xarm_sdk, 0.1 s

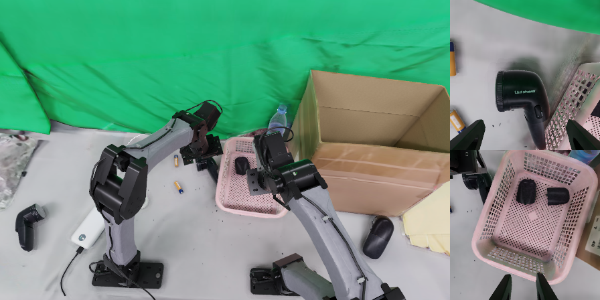R 231 -139 218, 44 11 -89, 25 -97 0, 27. L 374 36 95, 21 -9 -97, 29 -94 15, 86. Camera -109 -40 877, 55 0 -84, 4 -100 2
right.set_servo_cartesian([230.7, -138.9, 218.0, 179.8, -27.2, 14.6])
right.set_gripper_position(250)
left.set_servo_cartesian([374.3, 36.1, 95.5, 171.1, -10.0, 18.6])
left.set_gripper_position(793)

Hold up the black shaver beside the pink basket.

right.set_servo_cartesian([230.8, -139.4, 217.9, 179.8, -27.2, 14.6])
right.set_gripper_position(238)
left.set_servo_cartesian([374.3, 36.1, 95.5, 171.1, -10.0, 18.8])
left.set_gripper_position(784)
